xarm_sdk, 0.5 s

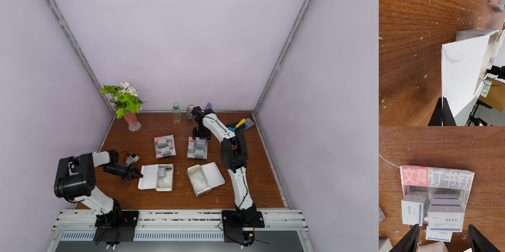R 420 -119 103, 8 2 -100, -1 -100 -2, 64. L 206 231 48, -1 -77 -64, 1 -64 77, 1. Camera -120 -47 889, 64 0 -77, 0 -100 0
right.set_servo_cartesian([419.7, -119.3, 103.3, -179.0, -4.8, -0.9])
right.set_gripper_position(605)
left.set_servo_cartesian([206.3, 230.8, 48.2, 130.1, 1.0, 0.0])
left.set_gripper_position(9)

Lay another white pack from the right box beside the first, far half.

right.set_servo_cartesian([419.3, -121.3, 82.5, -180.7, -2.9, -1.5])
right.set_gripper_position(606)
left.set_servo_cartesian([206.1, 230.9, 48.1, 130.1, 1.0, 0.0])
left.set_gripper_position(0)
